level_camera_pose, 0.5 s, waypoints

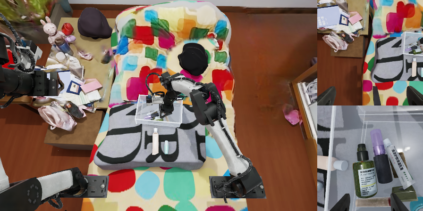R 20 900 410, -36 88 -31, -5 32 95, 53. L -349 471 306, 0 88 48, 100 -1 0, 94. Camera 964, 1 89 45, 100 -1 0
R505725352464588469495532595053 L413618326500588548600499500094

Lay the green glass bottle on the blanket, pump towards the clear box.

R506734349462586466494534594053
